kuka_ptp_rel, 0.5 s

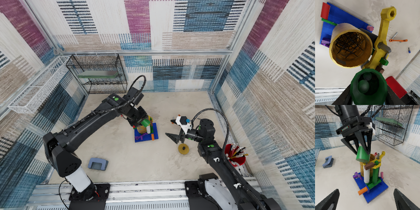R joints 7 56 26 15 -57 -12, 257 -130 221, 42 89 -15, 90 -43 -2, 82. L joints -39 104 103 -67 11 -75, 307 11 207, 15 -39 -91, 52 -75 41, 43. Camera -45 -60 794, 62 -1 -78, -3 -100 -1

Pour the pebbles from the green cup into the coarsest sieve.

R: GRIP(82.3)
L: PTP_REL {A1 7.01, A2 0.05, A3 -4.55, A4 3.34, A5 15.97, A6 0.58}
L: GRIP(0.0)
